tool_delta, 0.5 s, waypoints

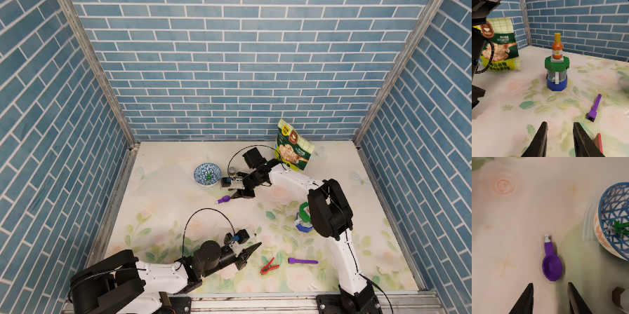R -7 853 505, -65 76 -2, -21 -16 96, 33. L 72 776 285, 86 18 49, 49 0 -87, 28. Camera 916, 1 77 63, 100 -1 0

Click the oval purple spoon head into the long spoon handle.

R486510509513500499512 L500500500500500500501
